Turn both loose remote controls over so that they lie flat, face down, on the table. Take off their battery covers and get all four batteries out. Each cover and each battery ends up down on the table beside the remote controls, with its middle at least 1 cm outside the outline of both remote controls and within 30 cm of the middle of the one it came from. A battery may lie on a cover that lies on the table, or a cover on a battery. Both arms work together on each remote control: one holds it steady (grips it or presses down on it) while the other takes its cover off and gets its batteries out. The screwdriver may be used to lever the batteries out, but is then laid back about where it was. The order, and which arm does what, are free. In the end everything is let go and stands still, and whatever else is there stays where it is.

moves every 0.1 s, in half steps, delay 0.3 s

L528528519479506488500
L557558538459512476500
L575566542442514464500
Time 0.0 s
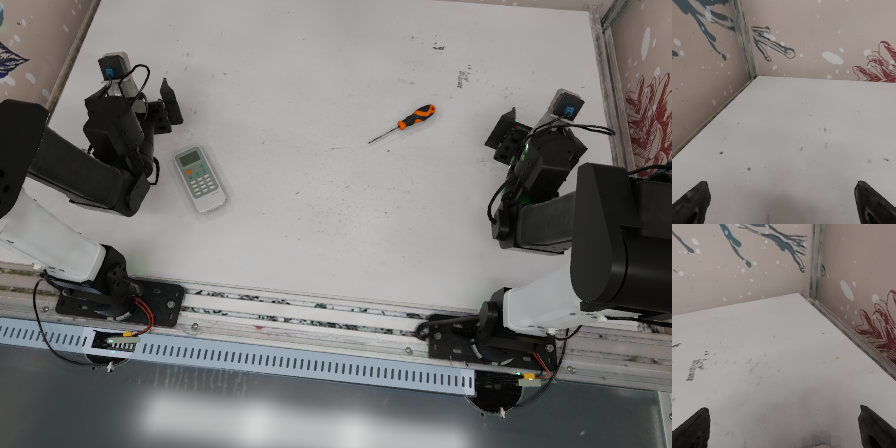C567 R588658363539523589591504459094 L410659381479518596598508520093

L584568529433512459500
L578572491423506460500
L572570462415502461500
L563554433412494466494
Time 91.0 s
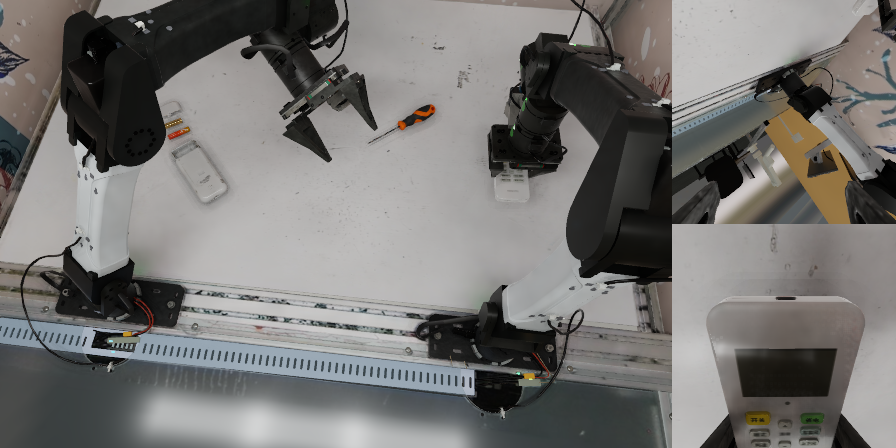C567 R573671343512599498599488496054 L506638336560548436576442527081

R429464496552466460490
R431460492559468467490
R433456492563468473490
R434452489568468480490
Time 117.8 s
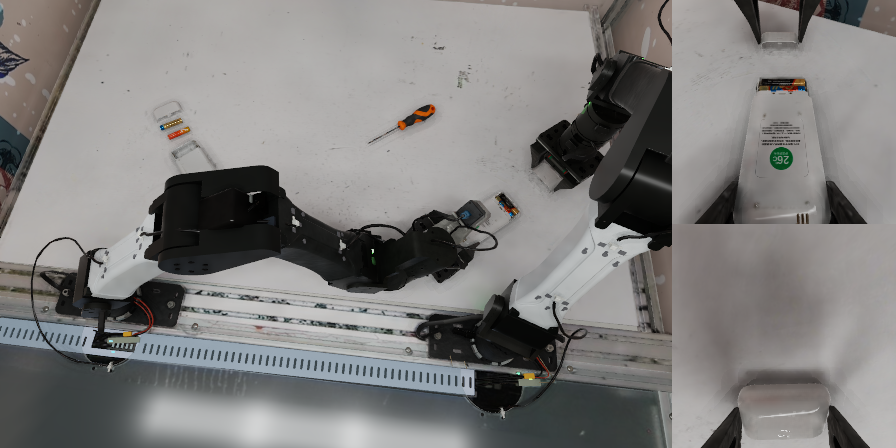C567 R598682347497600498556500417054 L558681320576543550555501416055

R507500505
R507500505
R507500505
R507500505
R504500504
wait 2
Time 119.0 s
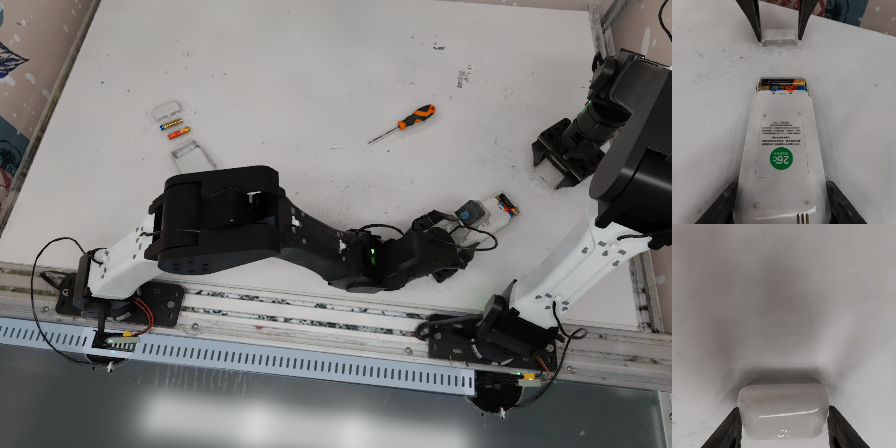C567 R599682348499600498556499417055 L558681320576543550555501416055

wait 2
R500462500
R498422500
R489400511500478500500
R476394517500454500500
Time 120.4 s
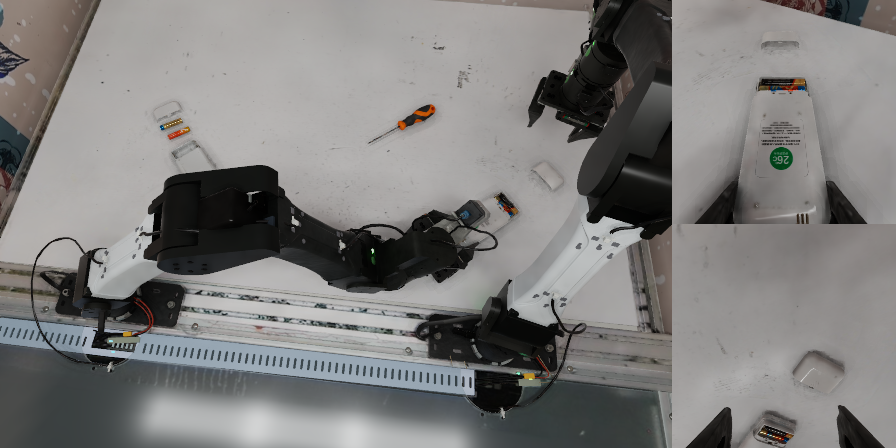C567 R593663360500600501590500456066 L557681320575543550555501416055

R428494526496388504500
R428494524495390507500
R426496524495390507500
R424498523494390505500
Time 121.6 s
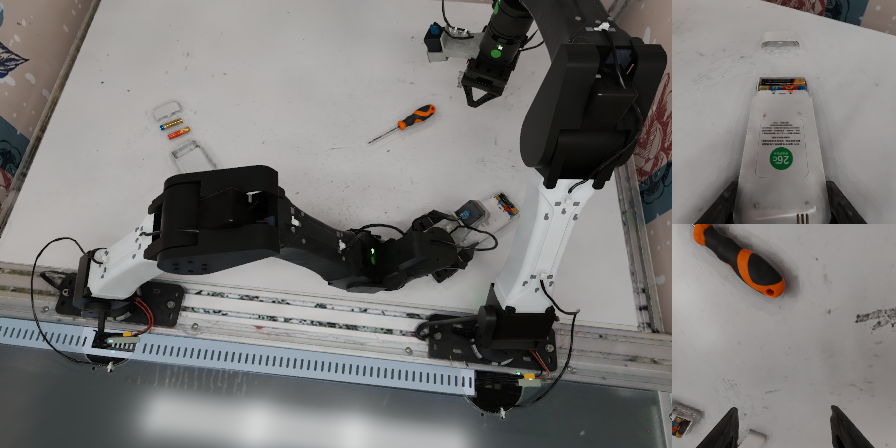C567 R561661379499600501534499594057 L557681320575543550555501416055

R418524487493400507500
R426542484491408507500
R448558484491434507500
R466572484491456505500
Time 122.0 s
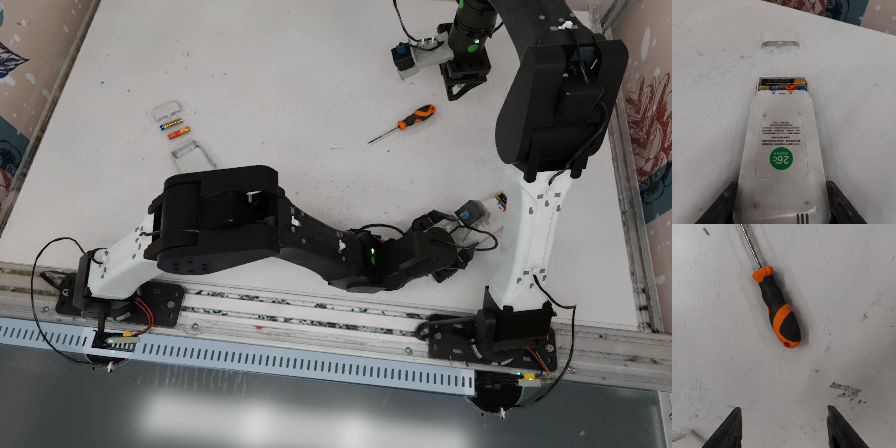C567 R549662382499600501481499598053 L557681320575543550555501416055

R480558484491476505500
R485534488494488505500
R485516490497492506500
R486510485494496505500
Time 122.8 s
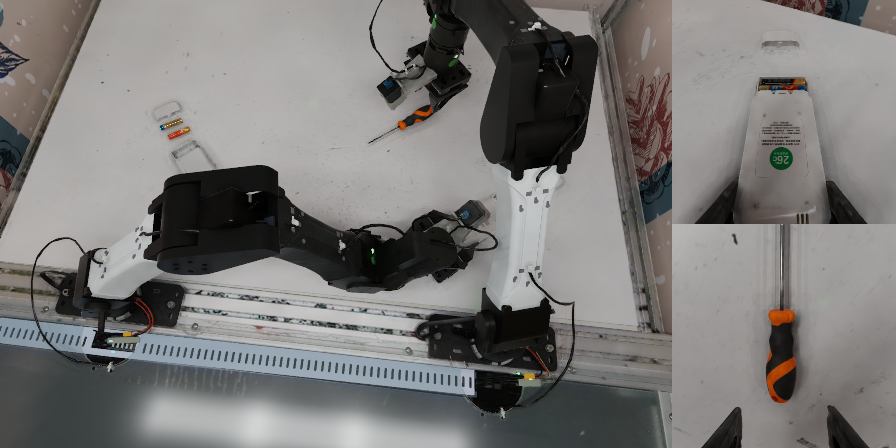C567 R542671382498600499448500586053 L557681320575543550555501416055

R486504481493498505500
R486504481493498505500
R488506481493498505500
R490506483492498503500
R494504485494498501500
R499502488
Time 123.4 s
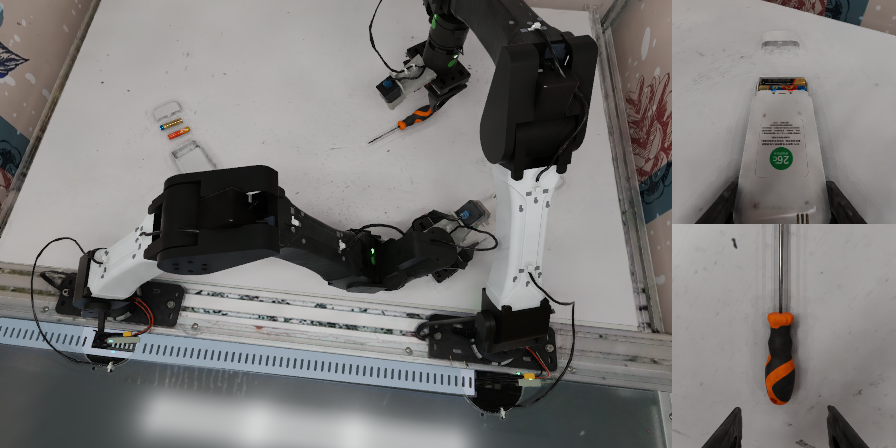C567 R541671382497600498448500585053 L557681320575543550555501416055

R499502490
R501502490
R501502490
R501502490
R501502490
R501502490
R501502490
R501502490
R501502490
R499502492
R499498494
hold
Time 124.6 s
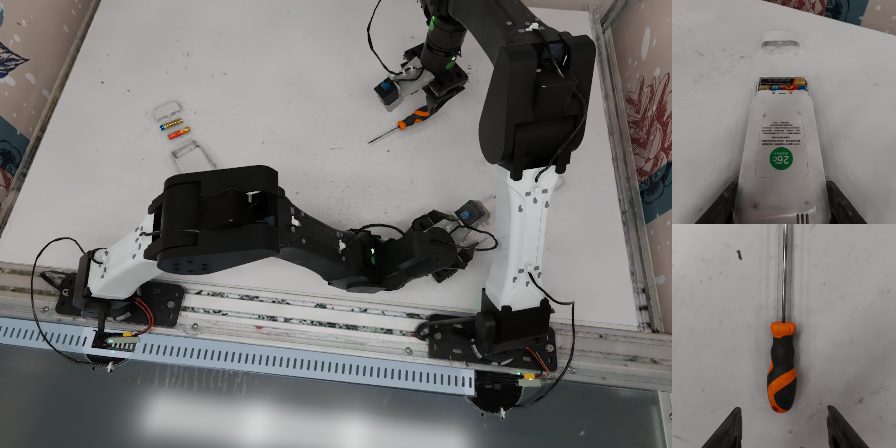C567 R540672380496600497447501585053 L557681320575543550555501416055

hold
hold
R494512499493502513495
R488526497487504524495
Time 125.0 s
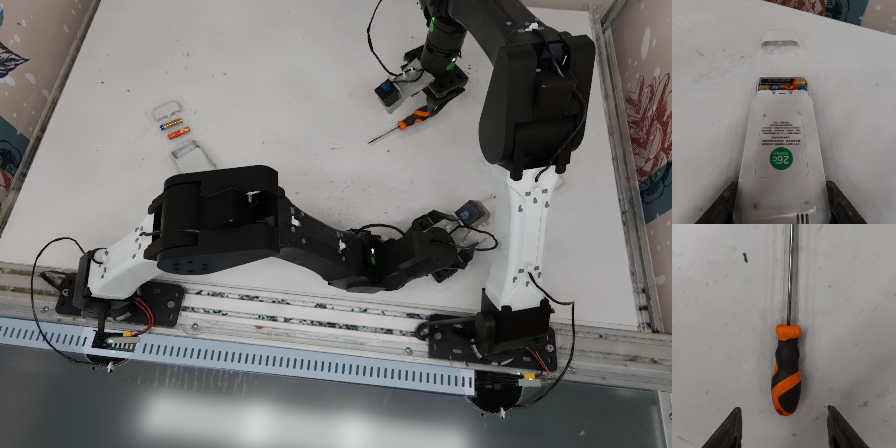C567 R541672380497600495447502585053 L557681320575543550555501416055

R488538499485506528493
R490542501485506526495
R495532507488506521500
R493518509494504517500
R493514511497504512500
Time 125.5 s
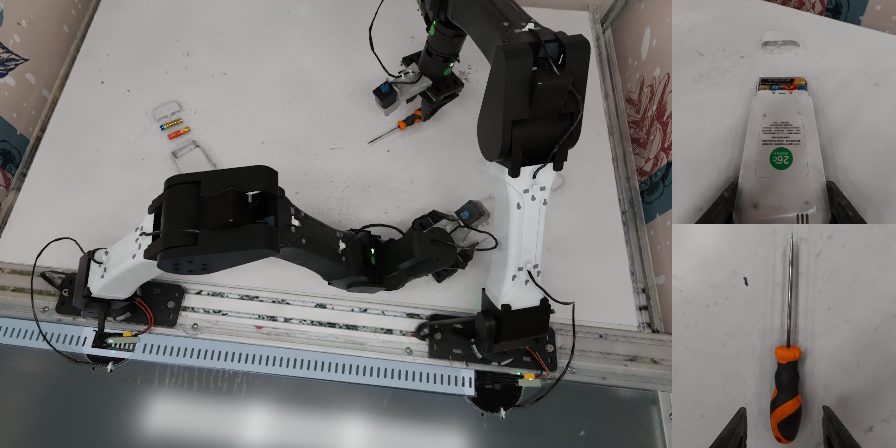C567 R538676378488599489447503585046 L557681320575543550555501416055

R497512508501502508500
R499516508501502506500
R503522510
R503526508
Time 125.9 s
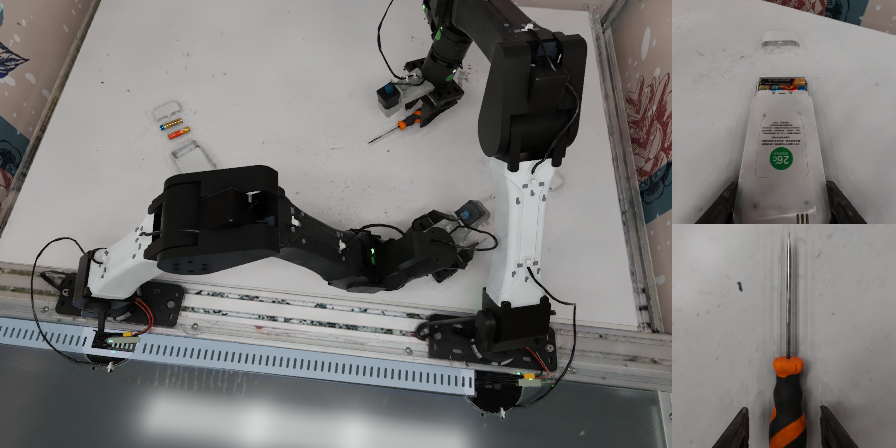C567 R538679378481597485449503586044 L557681320575543550555501416055

R505524507
R505520506
R505514507
R505512507
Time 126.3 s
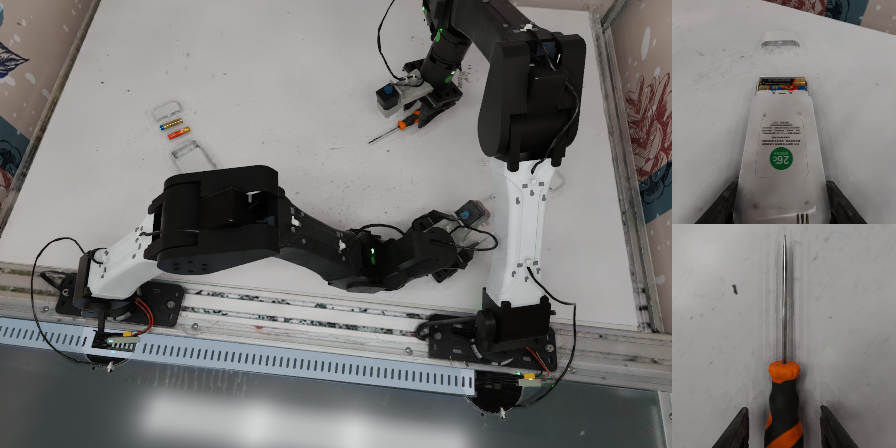C567 R537680378479597485449502586044 L557681320575543550555501416055

R505512507
R505512507
R505512507
R505512507
R503508506
R502504504
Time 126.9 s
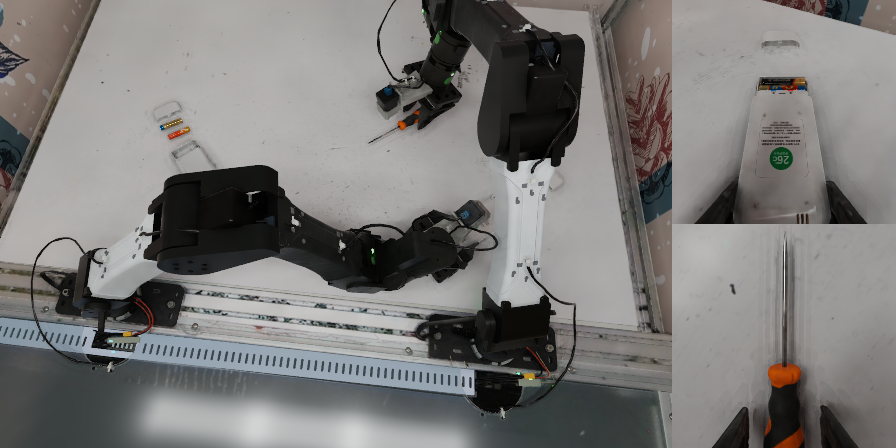C567 R537681378479597485449502586044 L557681320575543550555501416055

R502502504
R502502504
R502502502
hold
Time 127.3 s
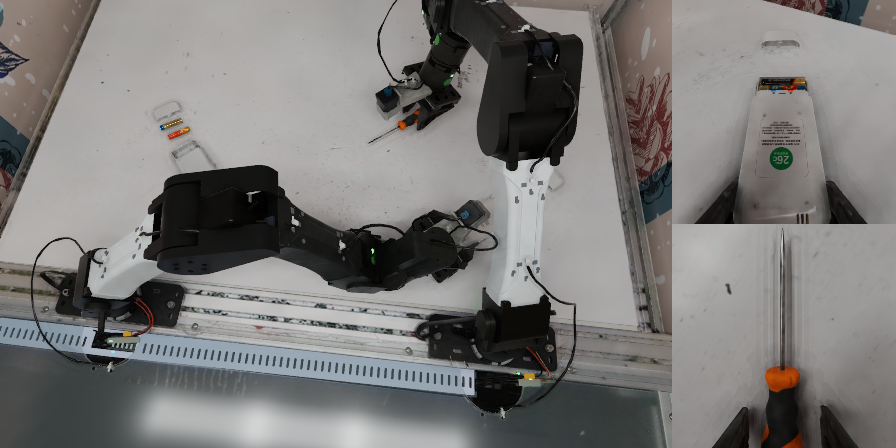C567 R537682378479596485449502586044 L557681320575543550555501416055

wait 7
R502502498
R504504496
R504504496500502500495
R504504496500502498495
R503504494500500496490
R505504493498500496490
R507504493498500496490
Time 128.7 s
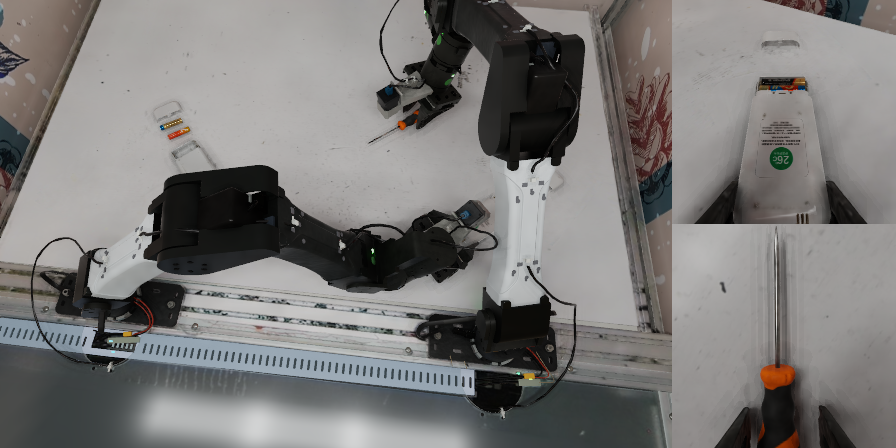C567 R537682379477596486450501586042 L557681320575543550555501416055

R507504495499500494490
R506504495499500494490
R506504495499500494490
R507504495499500494495
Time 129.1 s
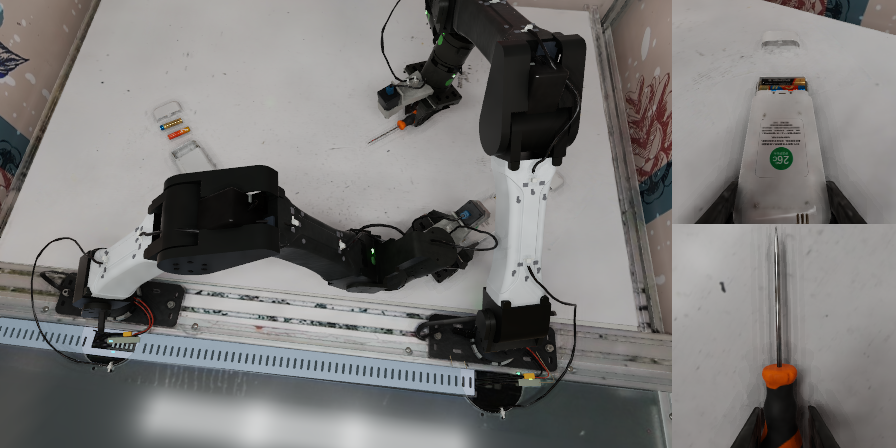C567 R537682379476596486450500587027 L557681320575543550555501416055

R507504495499500494495
R506496497499514494495
R506488499499528494505
R504488502499542494500
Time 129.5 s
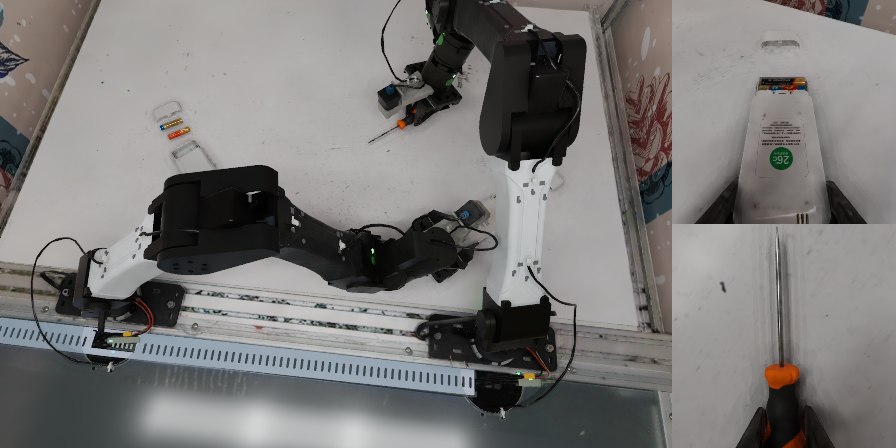C567 R537682379476596486450500587025 L557681320575543550555501416055

R502488504499550494500
R503490506499556494500
R505490507499558494500
R505490511501558494500
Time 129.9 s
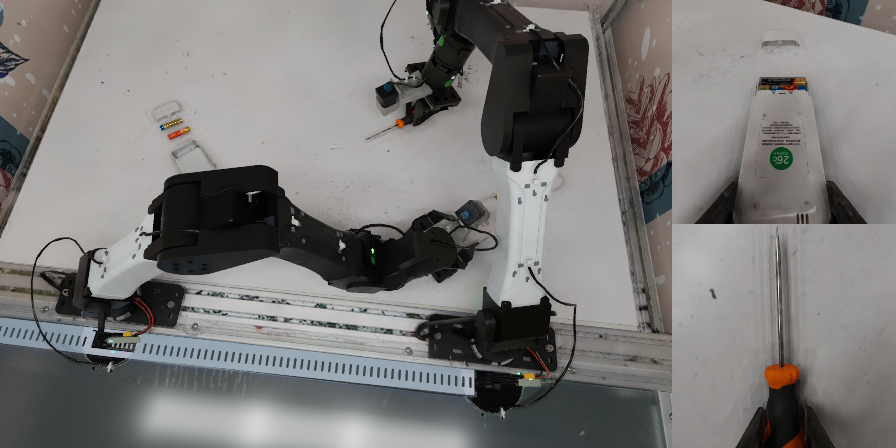C567 R537682379475596488460501592025 L557681320575543550555501416055

R508492513501560494500
R508498513503554494500
R510504515503548492500
R510504513505536491500
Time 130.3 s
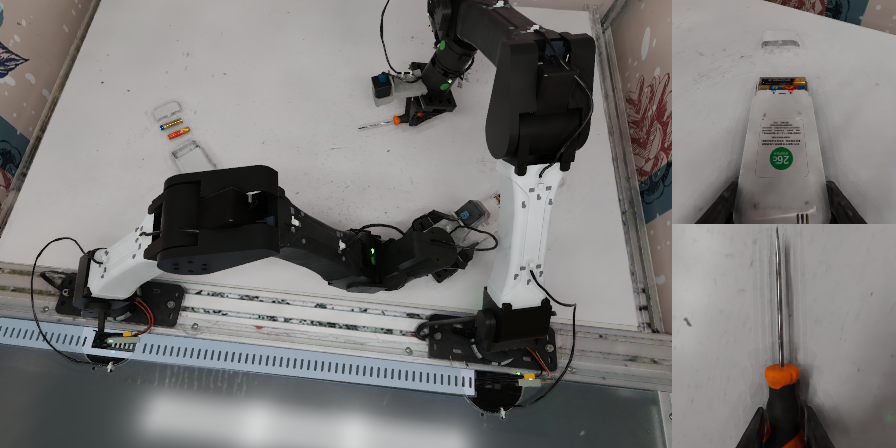C567 R536682379472596492481503598025 L557681320575543550555501416055

R512504513505524489500
R513504513505514489500
R515504512505510489500
R517504508505508489500
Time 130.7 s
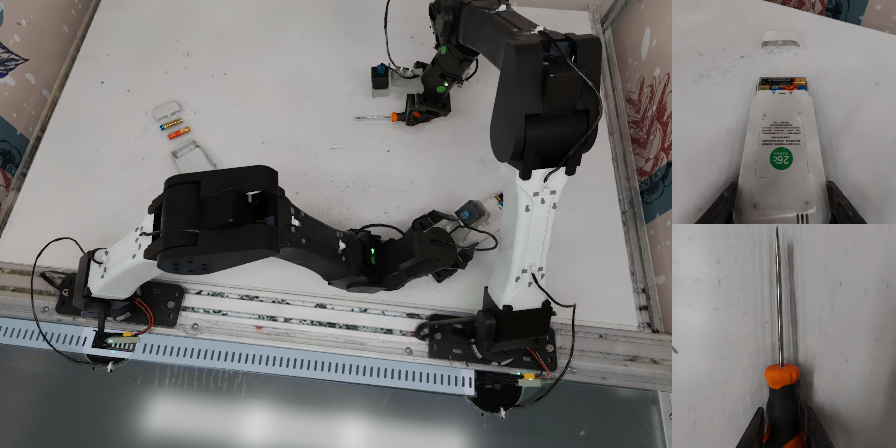C567 R535682380470595497504504600025 L557681320575543550555501416055

R515504508505506489500
R515504508505504489500
R515504508505504487500
R515504508505504487500
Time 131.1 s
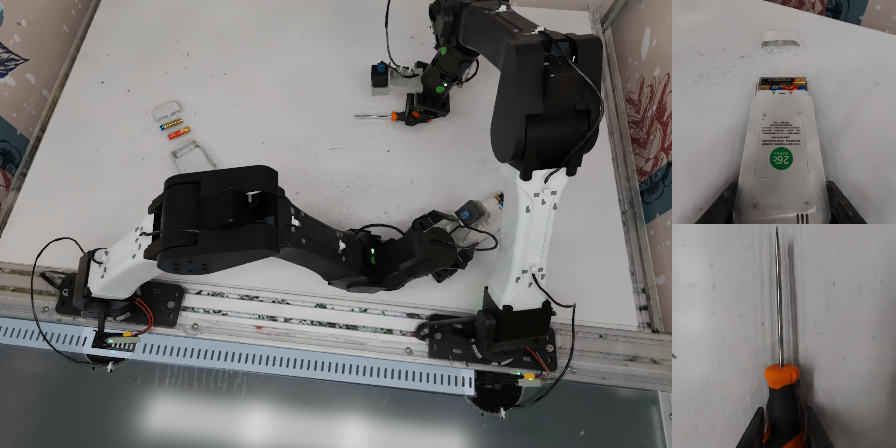C567 R535682380469595498507505600025 L557681320575543550555501416055

R515504508505504489500
R515504508505504487500
R515506508505504487500
R515504508505504487500
R517504508505504487500
R509504505501502494490
R498504502500500500490
R498504504500500500526
R501504506502500498526
R501504508504500498518
R502506516508500497500
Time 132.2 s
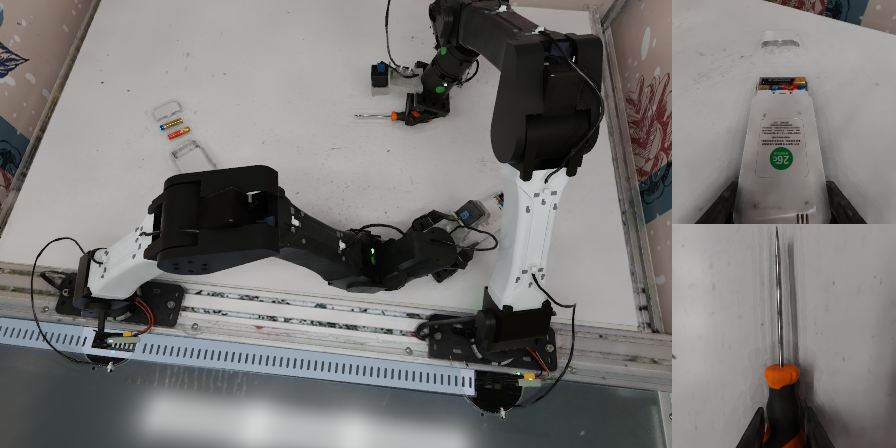C567 R535682379469595497507505600028 L557681320575543550555501416055

R502506516506500497500
R502506516506500497500
R502502516507500511500
R504500516509500527500
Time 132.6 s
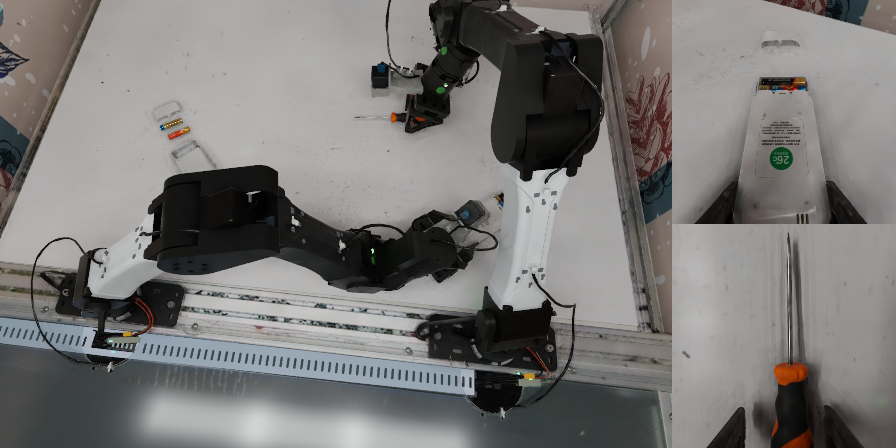C567 R535682378469595495507508599049 L557681320575543550555501416055

R501496512511500541500
R501492510511500547500
R503490508511498545500
R503490512513498543500
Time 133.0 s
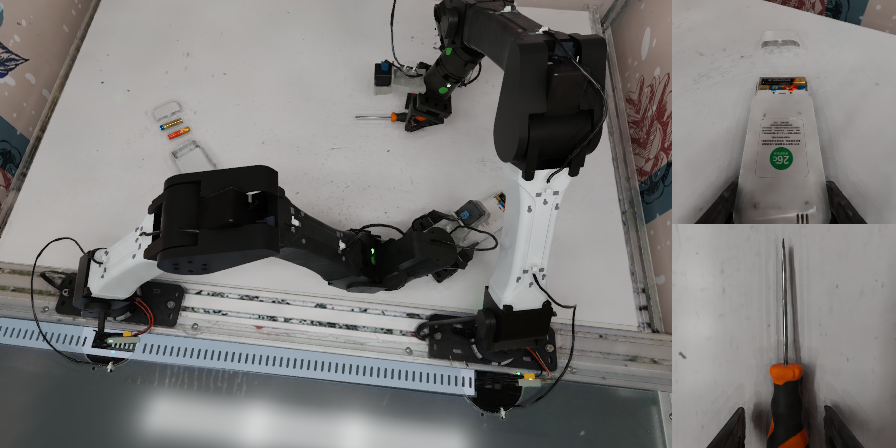C567 R534682379464593496507507600049 L557681320575543550555501416055

R501488510511498543500
R495488509512498549500
R489488505510496551500
R486488504510496551500
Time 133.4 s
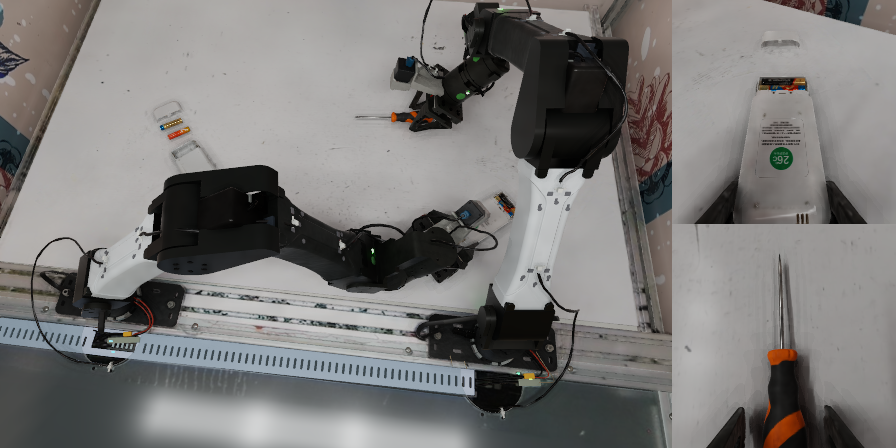C567 R537681380441581500508505600049 L557681320575543550555501416055

R486490504510496551500
R488490501510496549500
R490492499510498549500
R492492499508498549500
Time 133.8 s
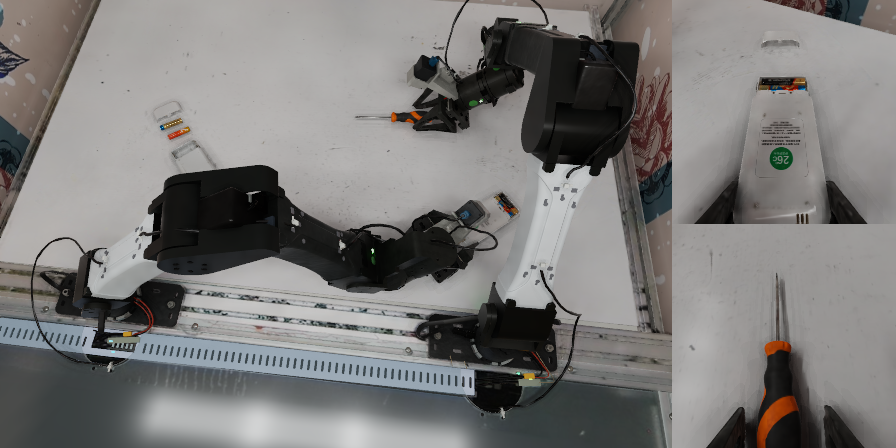C567 R538681380424565503507504600049 L557681320575543550555501416055

R492492499506498536500
R492492499502498520500
R492494499501498508500
R492494499
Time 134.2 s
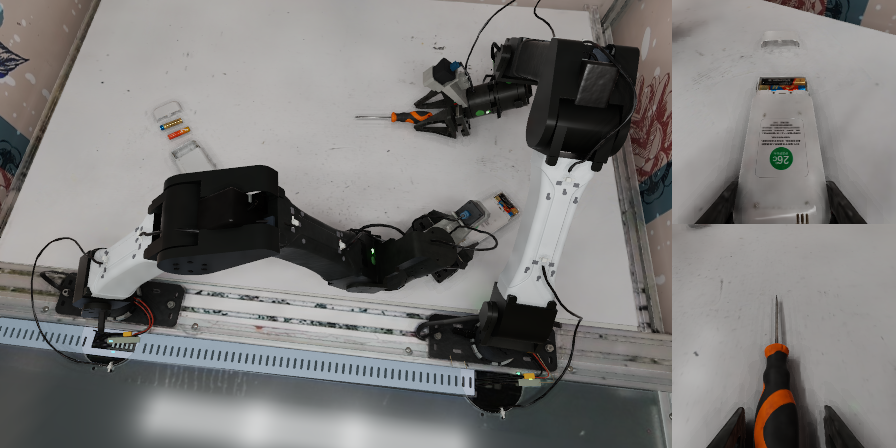C567 R538681381411545506507502600049 L557681320575543550555501416055

R492494499
R492494499
R494494499
R492494499
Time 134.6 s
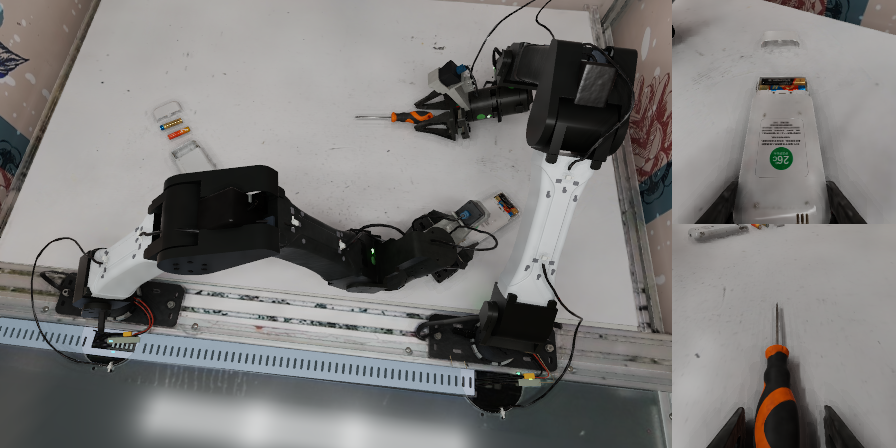C567 R538681380409540506507500600049 L557681320575543550555501416055

R492494499
R494494499
R494494499
R494494499
R494494501
R488494497498498502494
R481496496498498502494
R477498495
R475498495498496500500
R479498494
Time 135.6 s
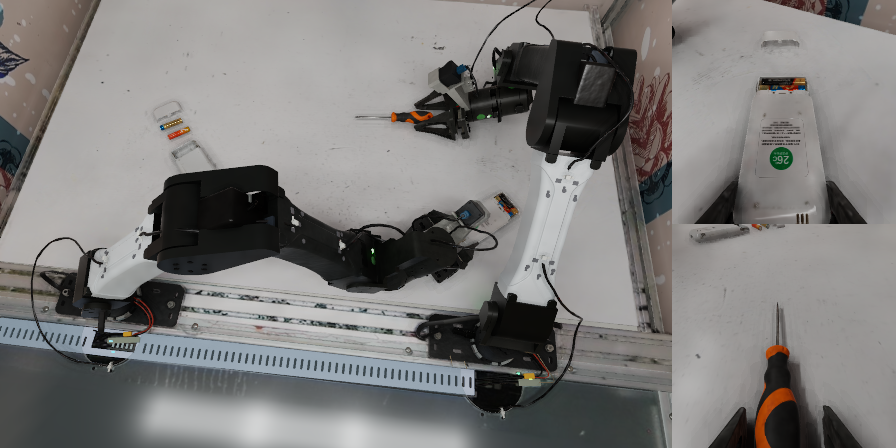C567 R538681380408540506507500600046 L557681320575543550555501416055

R483498496
R490498497
R494498499
R496498498
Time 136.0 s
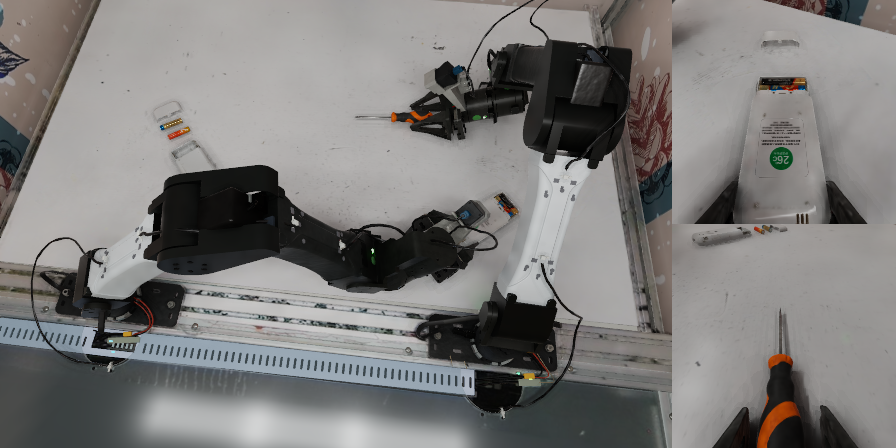C567 R536681380408538505505500600044 L557681320575543550555501416055

R496498498
R496498498
R496498498
R496498498
R496498498
R496498498
R496498498
R496498498
R496498498
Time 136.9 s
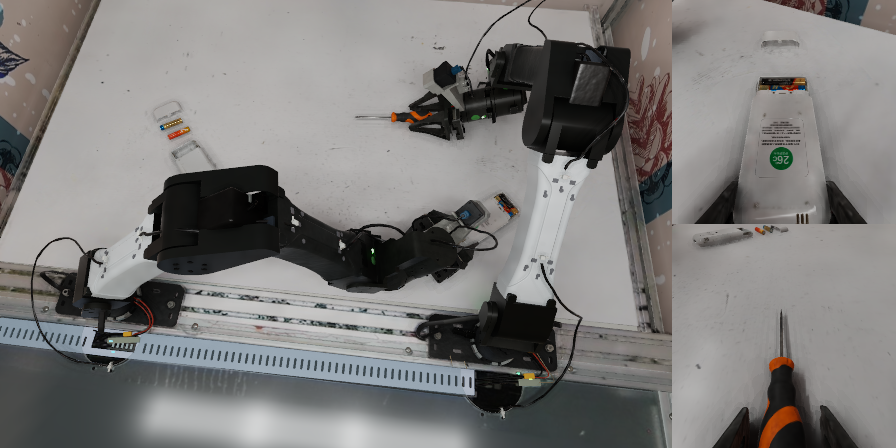C567 R535681380408538505505501600044 L557681320575543550555501416055

hold
hold
hold
hold
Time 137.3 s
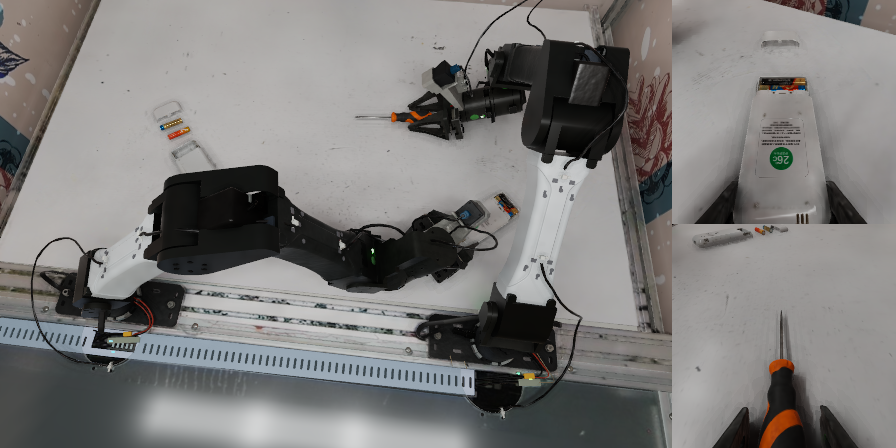C567 R535680380408539504505502600044 L557681320575543550555501416055

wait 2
R502498500500500500466
R502498500500500500466
R502498500500500502482
R502498500500500502486
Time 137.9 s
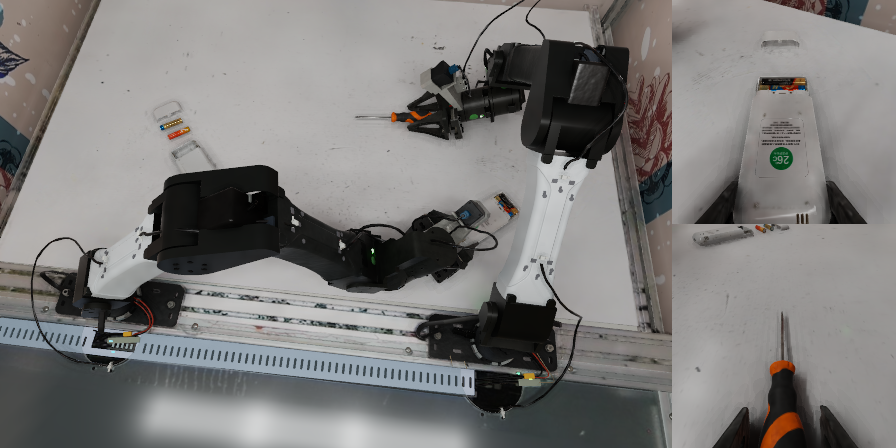C567 R535681380408540504505501600036 L557681320575543550555501416055

R502498500500500502486
R502498500500500502486
hold
hold
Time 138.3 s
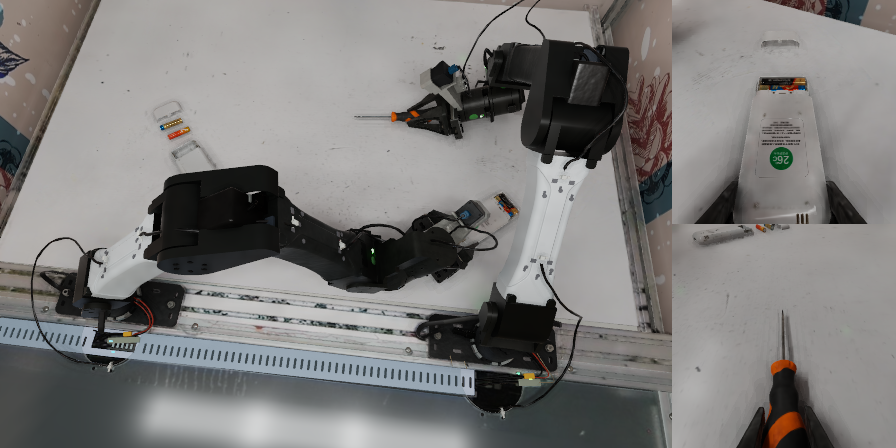C567 R535681380408540504505501600024 L557681320575543550555501416055

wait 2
R502450500
R502404500498502500490
R505376493492518497490
R509356491489536493490
R514382480479554492490
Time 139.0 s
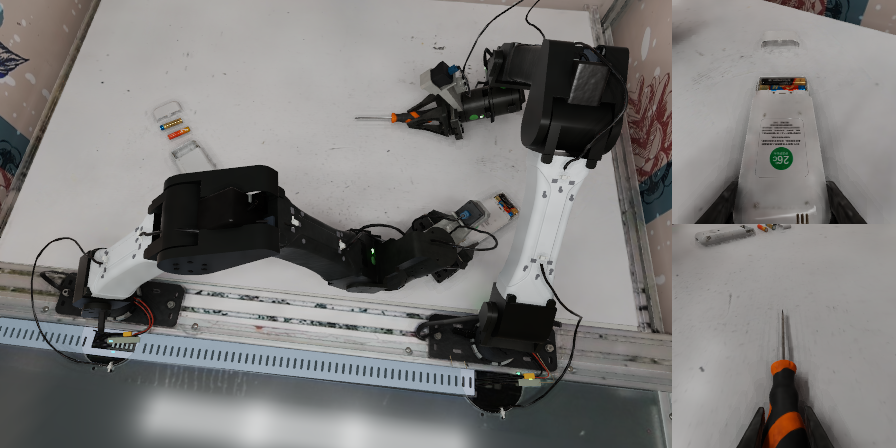C567 R535680379408540502504504600024 L557681320575543550555501416055

R521424486473564489490
R526460495468572487490
R528476501466576488490
R530472503470580485490
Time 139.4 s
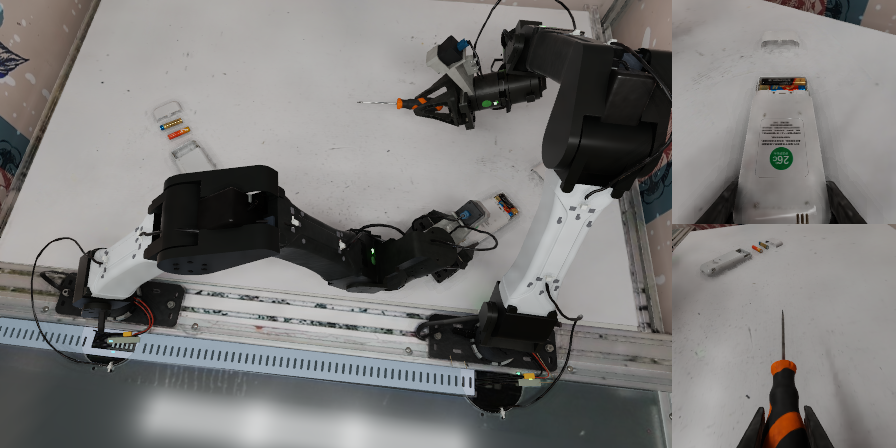C567 R535662372412546512519511597024 L557681320575543550555501416055

R529462507472580485490
R527458505474578485490
R528462501474578485490
R532468494472580485490
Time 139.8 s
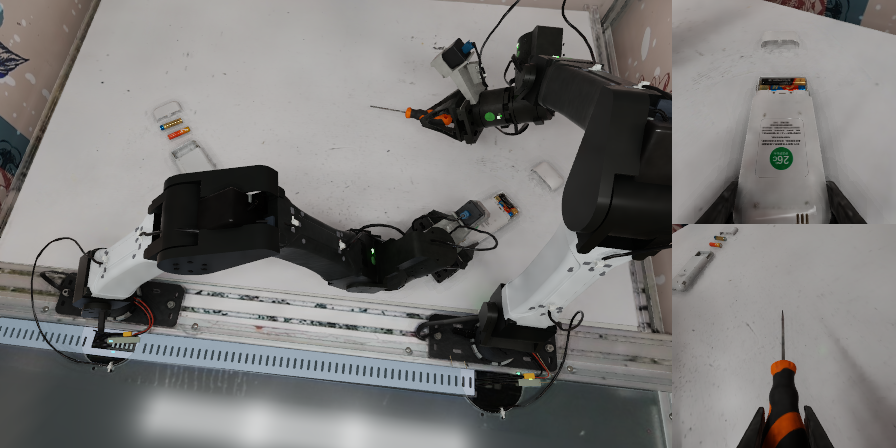C567 R538660365425560528553528580024 L557681320575543550555501416055

R533470490470580485490
R533472486468582485490
R534474480468582485490
R534470480470582483490
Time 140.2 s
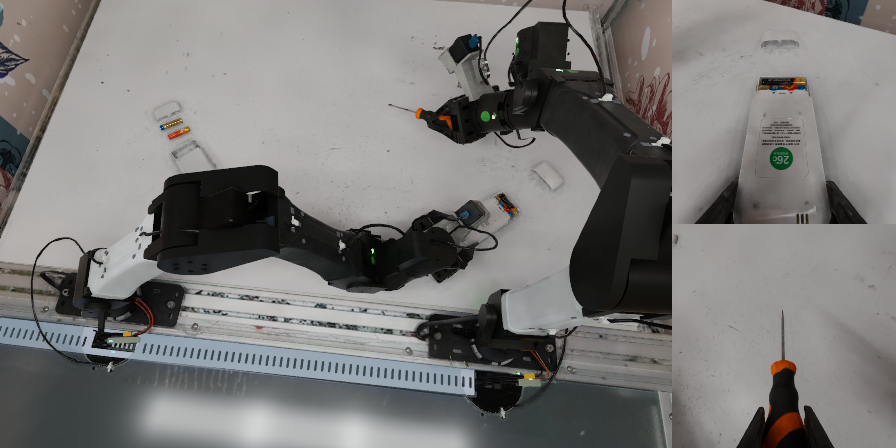C567 R541656361445573540580532552024 L557681320575543550555501416055

R536460484472582483490
R537452486476584483490
R536452484476584483490
R536458476474584481490
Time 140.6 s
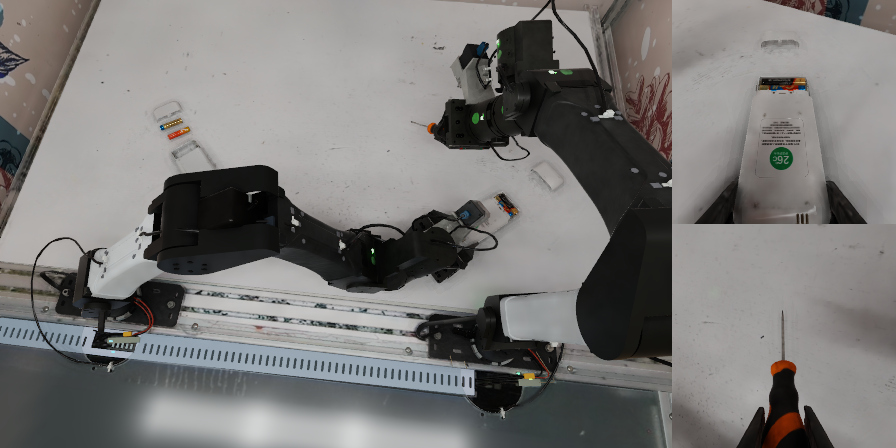C567 R544655353468587537595529514024 L557681320575543550555501416055

R533460474474584481490
R533470472472584481490
R533476468469582479490
R532474466469582479490
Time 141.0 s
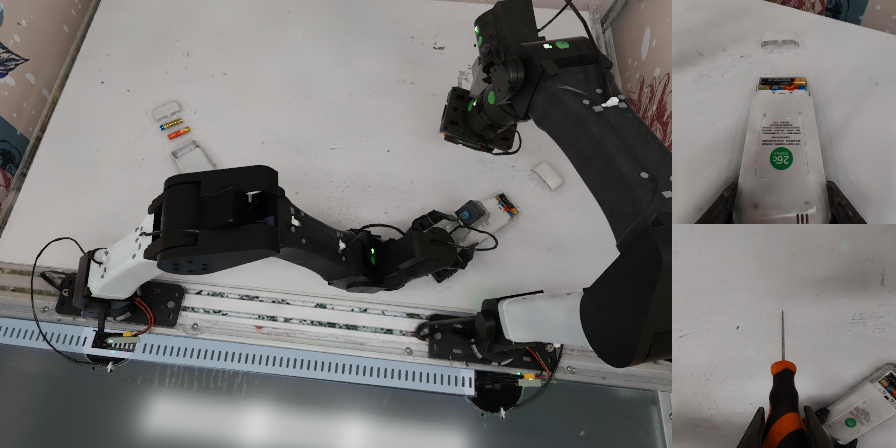C567 R548649348491595529595517475024 L557681320575543550555501416055

R532472464469582479490
R534486464472576481490
R538498463474570481490
R535514474482550486490
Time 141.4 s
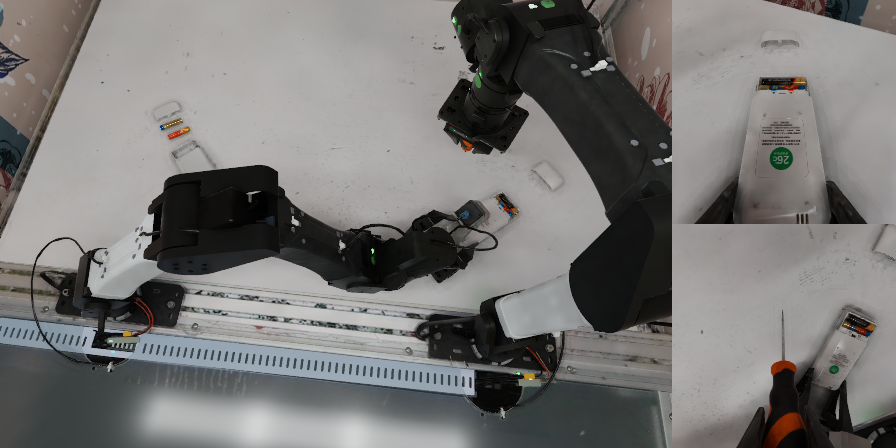C567 R551646342509599510581499441024 L557681320575543550555501416055

R531520490493532489490
R529524505501518494490
R527530507503510494490
R520522514508506497490
